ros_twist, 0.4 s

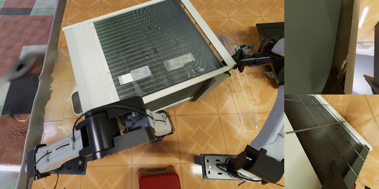R 489 -406 244, 29 68 -67, -39 -56 -73, 0. L 181 110 259, 40 75 -53, -91 36 -18, 0. Camera 54 0 887, 36 2 -93, 3 -100 -1

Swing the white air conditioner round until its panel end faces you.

right_twist: {linear: {x: 0.000, y: -0.037, z: -0.011}, angular: {x: -0.01, y: -0.02, z: 0.00}}
right_gripper: {position: 0.000}
left_twist: {linear: {x: 0.043, y: -0.026, z: 0.007}, angular: {x: 0.00, y: -0.06, z: -0.10}}
left_gripper: {position: 0.000}
